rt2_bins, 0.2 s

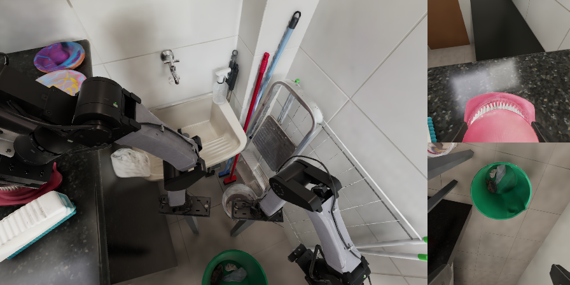R -202 -279 267, -8 11 -99, -79 -61 -1, 92. L -64 412 726, -21 86 -47, 97 24 1, 58. Camera -182 39 1055, 51 1 -86, 6 -100 2

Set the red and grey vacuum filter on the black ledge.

0 128 128 128 128 128 128 0 128 129 128 128 128 128 109
